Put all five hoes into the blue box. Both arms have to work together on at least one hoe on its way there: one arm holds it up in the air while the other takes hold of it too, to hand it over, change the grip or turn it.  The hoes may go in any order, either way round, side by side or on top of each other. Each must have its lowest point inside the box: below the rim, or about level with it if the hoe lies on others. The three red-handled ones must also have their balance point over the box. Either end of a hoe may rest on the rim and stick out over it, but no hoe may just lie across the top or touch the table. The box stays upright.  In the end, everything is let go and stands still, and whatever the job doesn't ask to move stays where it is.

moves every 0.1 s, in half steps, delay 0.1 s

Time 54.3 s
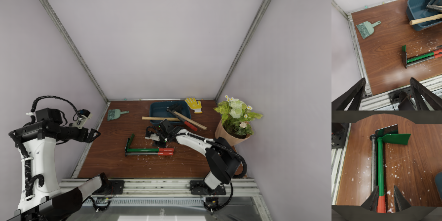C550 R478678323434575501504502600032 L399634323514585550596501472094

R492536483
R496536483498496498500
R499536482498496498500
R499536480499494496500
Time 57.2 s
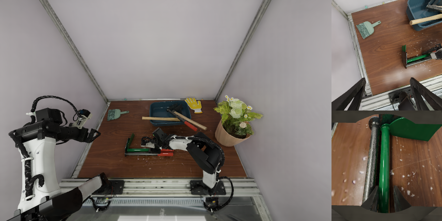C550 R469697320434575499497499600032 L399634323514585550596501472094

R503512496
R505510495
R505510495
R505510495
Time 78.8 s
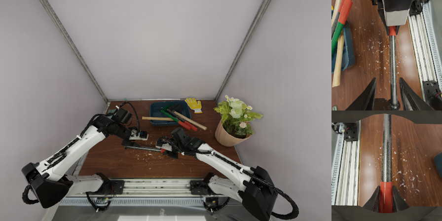C550 R497671307435575507511500599026 L463652314551586500487508401049

R504490499498502498490 L472432482507498493500
R504476499 L475416488512496488500
R504468499498504498490 L477426489512496488500
R507440507496510499490 L479422489512498486500
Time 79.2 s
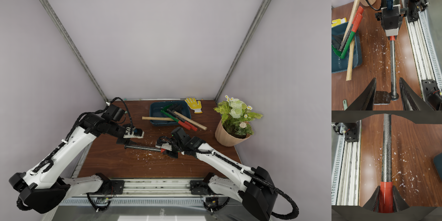C550 R497669307434575507511500599026 L462640314557582506487516402049

R514420512492518499490 L479412489513498484500
R521422533486526500490 L483436491508498489500
R529436551482534499490 L486470488
R531466549480532497490 L488508486493498503500
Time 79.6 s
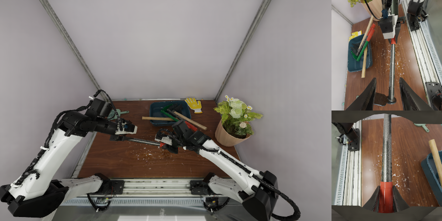C550 R496654312432572513517499598026 L460625314565574515490528405049

R530498555474534496490 L487518492491496505500
R529518561470534496490 L488518496491496505500
R526522558472530498490 L488518496493496505500
R526518569476532498490 L488518496493496505500
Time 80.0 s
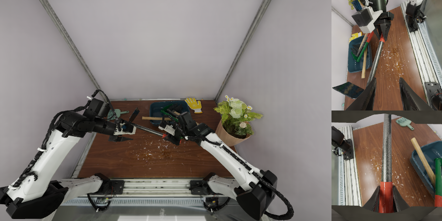C550 R500649323433572519534507594026 L460624313566574514489527404049

R524510572479532503490 L492516497495496505500
R519506565481528503490 L494508499
R520508572483532506490 L496504501
R519508578483532506490 L496502501
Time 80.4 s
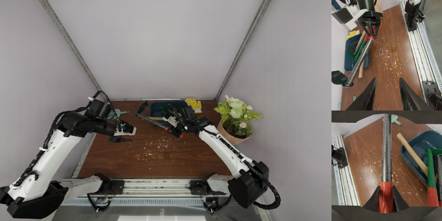C550 R504649334435573524548515586026 L459626312564575512490524404049

R515508573485530506490
R516508581485532506490
R515510575487530506490
R516510571489530504490
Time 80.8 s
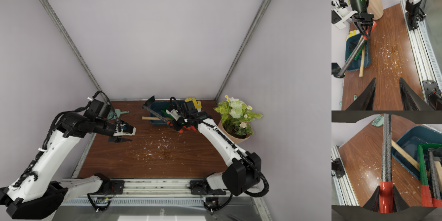C550 R507650344437573528560523576026 L459626312564576513490525404049

R512510554491522503490
R510518544494520501490
R507524537496518501490
R507530535496518499490
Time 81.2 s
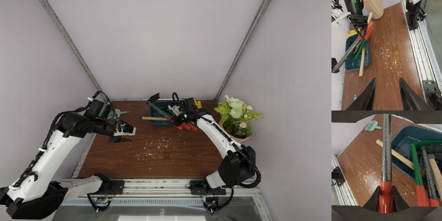C550 R508650351438572530567529568026 L459627312563576513491525404049

R511536534496516499490
R514540530496516497490
R514544528495516495490
R513548524495514495490
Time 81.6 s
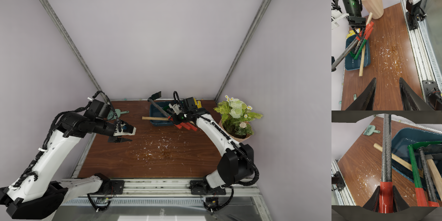C550 R508650355437570533570532564026 L459627312563576513491525404049

R515550524493514493490
R515550520493514493490
R515546518495512491490
R516540515497510491490
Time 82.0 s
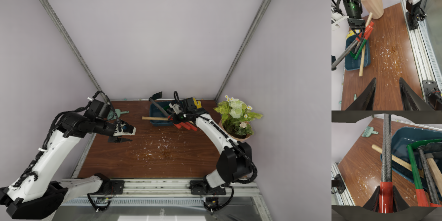C550 R508652356437570534571534561026 L459627312563576513491525404049

R516538515499508490490
R516538513498508490490
R516538513498508490490
R515536508498506490490
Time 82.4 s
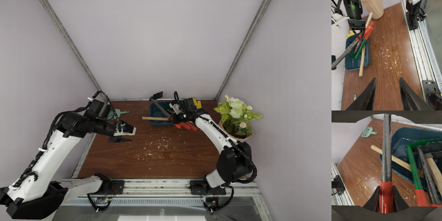C550 R508653357438570535572534560026 L459627312563576513491525404049

R511524506499504494490
R508510503
R501496504
R497492504
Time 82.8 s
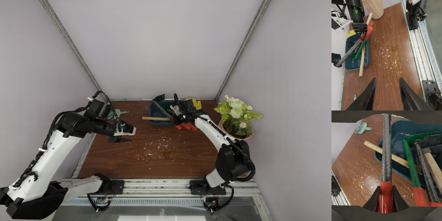C550 R510658358442573535575532557026 L459627312563576513491525404049

R496494501
R496496499
R498496498
R498496498
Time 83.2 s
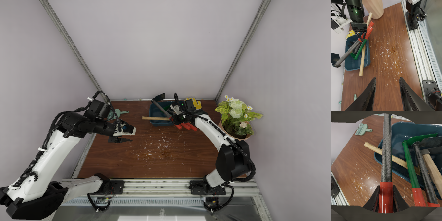C550 R510658358442573536575532558026 L459627312563576513491525404049

R498496498
R498496498
R498496498
R498498498
R492504497495504495490
R486512496491508491490
R488524500487510482490
R490532502481510475490
R499538508480508471490
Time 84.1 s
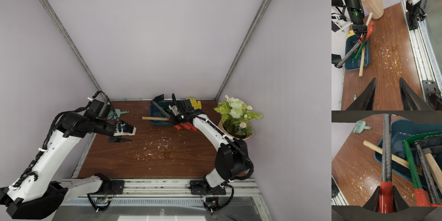C550 R508659358445576534577530557026 L459627312563576513491525404049

R507542507478508468490
R510542503478508468490
R508544501479506467490
R506540499478504468490
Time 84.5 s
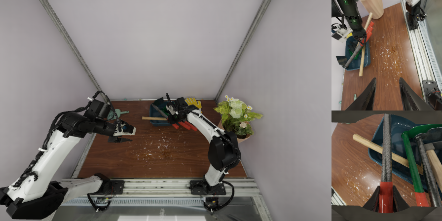C550 R506664361455584528580525554026 L459627312563576513491525404049

R506538499480504471490
R511536496482504473490
R513534492485504478490
R514532488489504482490
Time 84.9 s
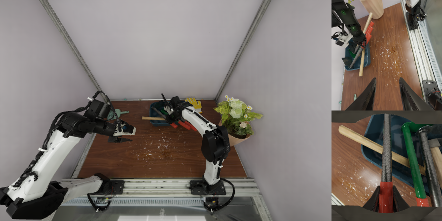C550 R505669362463590522582521553026 L459627312563576513491525404049

R514530488492504485490
R514522490494504487490
R512520490494502489490
R512518490494502489490
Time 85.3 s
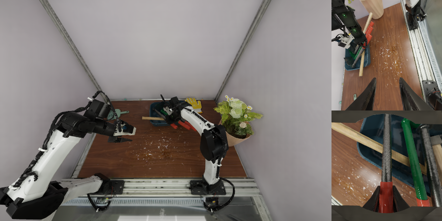C550 R505671362466592521583519552026 L459627312563576513491525404049

R512518488493502491490
R512518490493504491490
R512518488493504491490
R512518488493504491490
R510516487493502493490
R508512489493502495514
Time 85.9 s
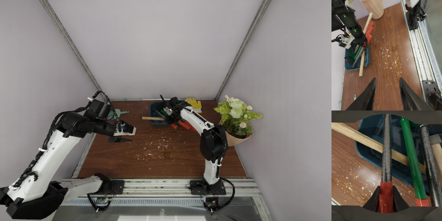C550 R506672362468592521584517552026 L459627312563576513491525404049

R505508493494502497511
R503502494496502497510
R506502489494502497500
R512484486492502497500
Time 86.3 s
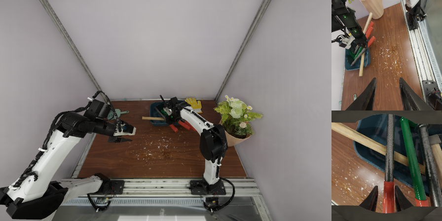C550 R506672363468592522584517552037 L459627312563576513491525404049

R518468485492502497500
R519444483496502497513
R522432477496502499513
R524410471500502502507
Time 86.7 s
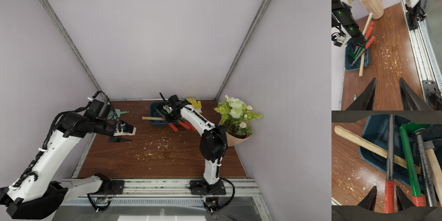C550 R505666364467591524583516553045 L459627312563576513491525404049

R527386470504502503500
R529370468507500505500
R531366468507500505500
R529418466
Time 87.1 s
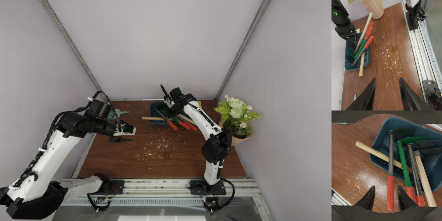C550 R505648364463587532583515554049 L459627312563576513491525404049

R525468465492500499500
R522510463484500496500
R519520468484500496500
R518518472484500496500
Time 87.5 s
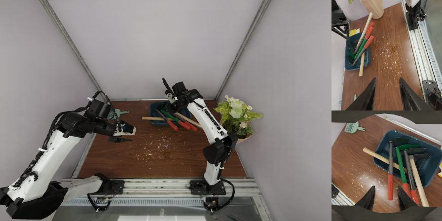C550 R506638364462585536583515554049 L459627312563576513491525404049

R518518474486500496500
R515512478488500496500
R508508485492498497500
R503502490
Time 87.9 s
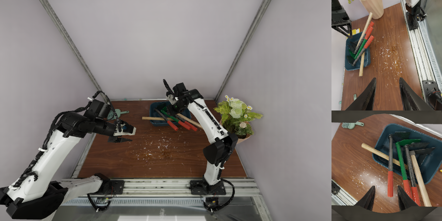C550 R508641361463588531583516553049 L459627312563576513491525404049

R501498496
hold
R500496502
R499496504
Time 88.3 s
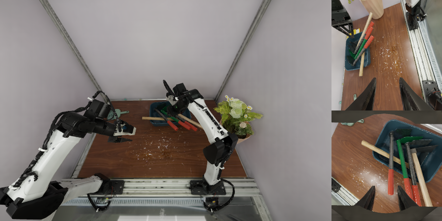C550 R509641360463588529583516553049 L459627312563576513491525404049

R499496504
R499496504
R499496504
R500496502
R499496504
R499496504
R498496502
R498496502
R498496502
R498496502
R498496502
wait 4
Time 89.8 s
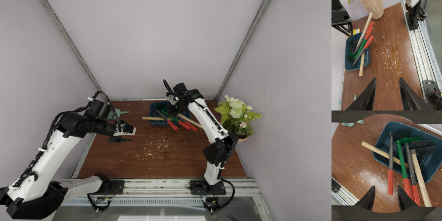C550 R509640360463588530583516554049 L459627312563576513491525404049

hold
hold
hold
hold
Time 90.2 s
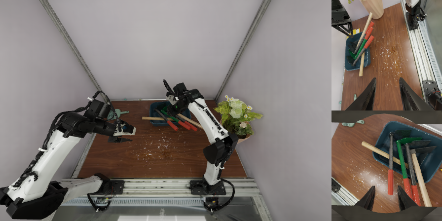C550 R509640360463588530583516554049 L459627312563576513491525404049

done
